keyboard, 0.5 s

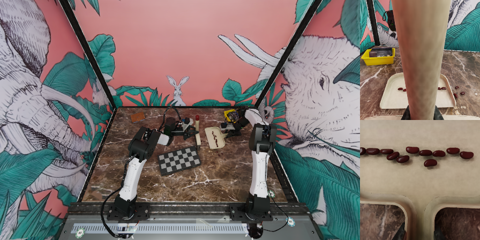R 329 843 573, -50 86 -10, -12 4 99, 25. L 111 756 548, 99 6 9, 9 -5 -99, 20. Camera 874, 0 76 65, 100 0 0

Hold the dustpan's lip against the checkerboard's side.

R> a1 f3 s2 x25 L> d2 f8 w2 x20
